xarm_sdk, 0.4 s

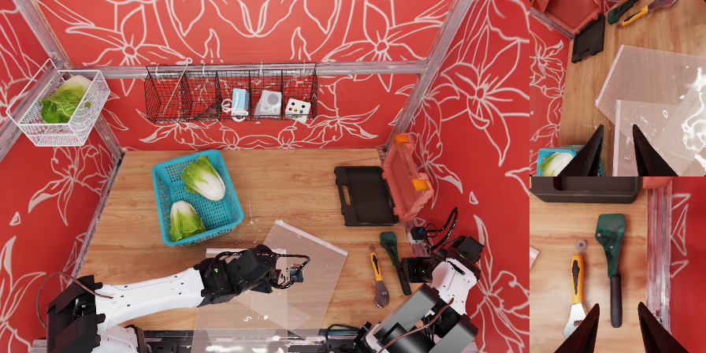R 205 -474 72, 40 0 -92, 0 -100 1, 51. L 198 -72 146, 48 -54 -69, -83 -3 -56, 39. Camera -92 -48 913, 61 0 -79, -1 -100 -1
right.set_servo_cartesian([205.0, -474.2, 72.1, 179.6, -23.5, 0.4])
right.set_gripper_position(457)
left.set_servo_cartesian([197.5, -72.4, 146.1, -141.3, -27.2, -108.3])
left.set_gripper_position(353)

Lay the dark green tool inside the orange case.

right.set_servo_cartesian([203.7, -471.6, 72.0, 180.2, -23.3, 0.3])
right.set_gripper_position(459)
left.set_servo_cartesian([197.5, -72.4, 146.2, -141.3, -27.3, -108.3])
left.set_gripper_position(358)
